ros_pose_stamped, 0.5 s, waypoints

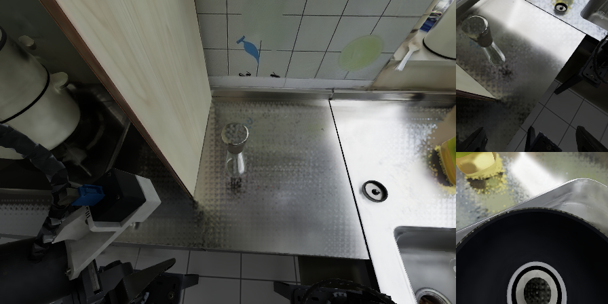R 101 -635 183, 79 -34 -51, -43 -90 -7, 45. L 91 111 477, 42 -55 -72, -79 -62 2, 82. Camera 61 0 747, 51 7 -86, 8 -100 -3
right_pose: {position: {x: 0.1006, y: -0.6349, z: 0.1835}, orientation: {x: 0.845, y: -0.209, z: 0.486, w: 0.080}}
right_gripper: {position: 0.0449}
left_pose: {position: {x: 0.0915, y: 0.1113, z: 0.4771}, orientation: {x: 0.835, y: -0.403, z: 0.334, w: 0.171}}
left_gripper: {position: 0.0822}

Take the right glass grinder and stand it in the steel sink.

right_pose: {position: {x: 0.0904, y: -0.6465, z: 0.1277}, orientation: {x: 0.845, y: -0.216, z: 0.475, w: 0.115}}
right_gripper: {position: 0.0343}
left_pose: {position: {x: 0.0906, y: 0.1165, z: 0.4647}, orientation: {x: 0.848, y: -0.407, z: 0.306, w: 0.150}}
left_gripper: {position: 0.0837}
